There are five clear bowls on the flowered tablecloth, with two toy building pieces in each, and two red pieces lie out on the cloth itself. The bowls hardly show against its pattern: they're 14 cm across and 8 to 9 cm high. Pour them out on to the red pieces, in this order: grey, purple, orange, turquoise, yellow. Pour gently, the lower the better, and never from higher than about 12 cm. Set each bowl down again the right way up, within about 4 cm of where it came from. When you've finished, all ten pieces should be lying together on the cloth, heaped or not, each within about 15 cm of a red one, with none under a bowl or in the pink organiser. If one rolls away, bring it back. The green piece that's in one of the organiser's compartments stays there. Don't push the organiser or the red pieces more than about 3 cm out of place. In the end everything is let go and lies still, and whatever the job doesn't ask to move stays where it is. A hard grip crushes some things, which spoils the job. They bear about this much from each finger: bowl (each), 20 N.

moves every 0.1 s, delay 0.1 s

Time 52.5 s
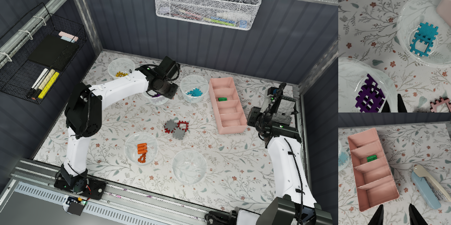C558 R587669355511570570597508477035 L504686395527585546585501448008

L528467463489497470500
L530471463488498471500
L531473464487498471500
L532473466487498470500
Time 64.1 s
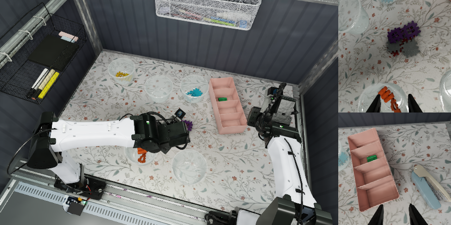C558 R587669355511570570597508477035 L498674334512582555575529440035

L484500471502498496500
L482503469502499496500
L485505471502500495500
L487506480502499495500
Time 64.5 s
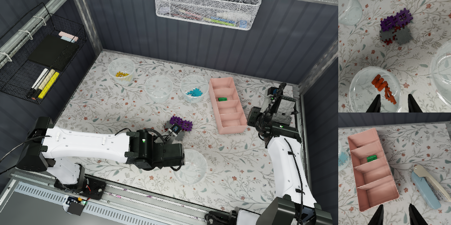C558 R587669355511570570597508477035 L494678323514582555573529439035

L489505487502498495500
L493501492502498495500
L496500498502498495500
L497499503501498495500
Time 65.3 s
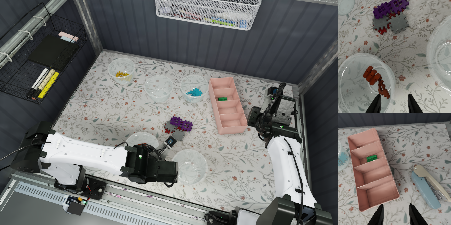C558 R587669355511570570597508477035 L491686318515582556574528439035

L497499507501499497500
L497496506501499497500
L497493506501500497500
L497492505
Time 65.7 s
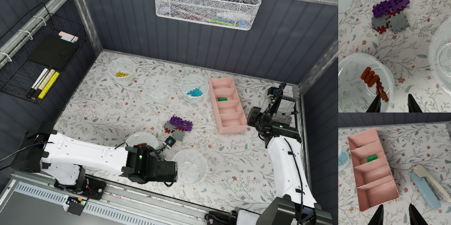C558 R587669355511570570597508477035 L491688319516581556575527439035

L497491504
L497491504
L496491504
L496492504
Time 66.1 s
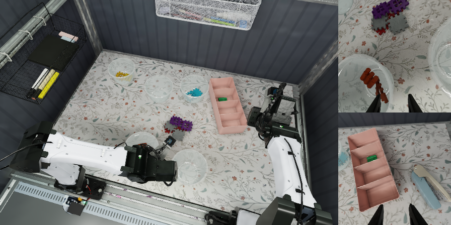C558 R587669355511570570597508477035 L491687319517581556575526439035

L497495503
L497499502
L497501501
L497501500
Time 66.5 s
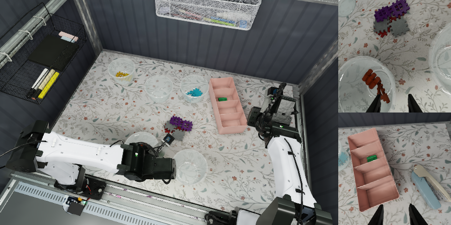C558 R587669355511570570597508477035 L491685320519581556575525439035

L498501500
hold
hold
hold
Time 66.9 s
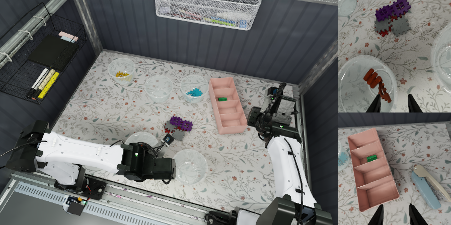C558 R587669355511570570597508477035 L490685320518581557575526439035

hold
L499514504
L497527509
L498535512
L503533512
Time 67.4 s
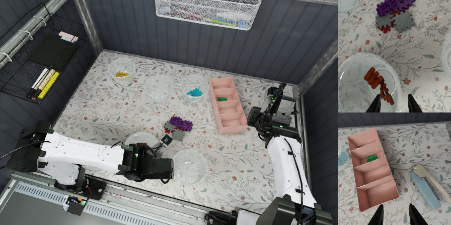C558 R587669355511570570597508477035 L487691322515581557575529440035

L510524507500501496500
L513518504500501496500
L513511501499501496500
L510506501499501496500
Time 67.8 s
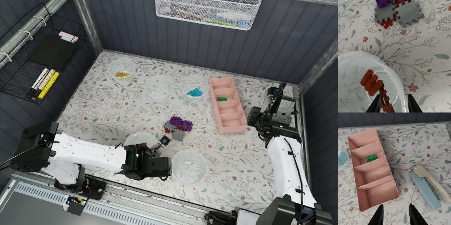C558 R587669355511570570597508477035 L486698325514581558575529440035

L507504500
L506504499
L506503499
L505503499
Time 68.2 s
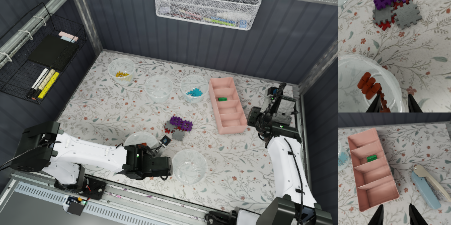C558 R587669355511570570597508477035 L487699325516580558575528440035

L504503499
L502503499
L501503498499500501472
L500503498499500501472
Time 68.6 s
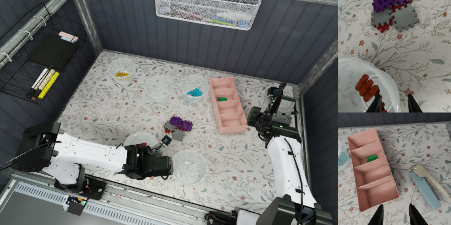C558 R587669355511570570597508477035 L489699325517580558575527440028

L500502499499500501486
hold
hold
hold
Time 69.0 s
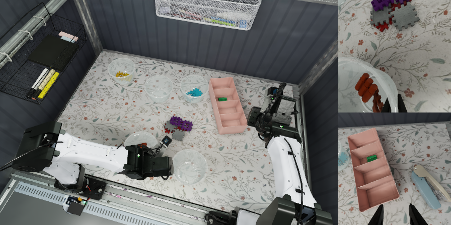C558 R587669355511570570597508477035 L488699325517580557575527440008

L501495498
L501490498
L502479498
L502468500
L501459500
L499453501
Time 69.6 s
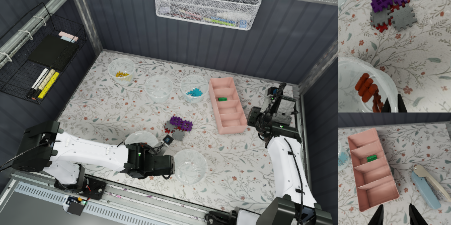C558 R587669355511570570597508477035 L489696324516581556574527439008

L496463501
L495476501
L493487501
L495490501
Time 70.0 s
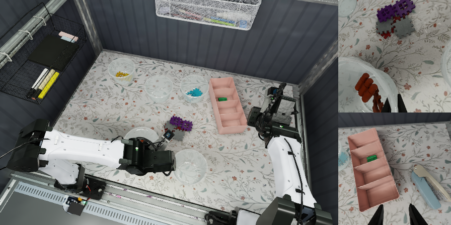C558 R587669355511570570597508477035 L490688324517581556575527439008

L498490501
L499489501502500497500
L500489501502500497500
L501491501502500497500
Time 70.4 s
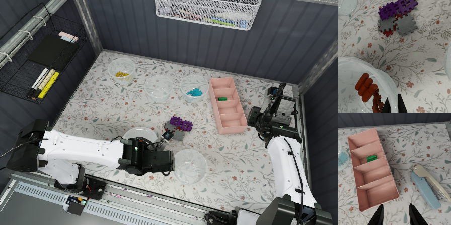C558 R587669355511570570597508477035 L489687324516582556574527439008

L501495501
L501498502
L501498502
L501499501
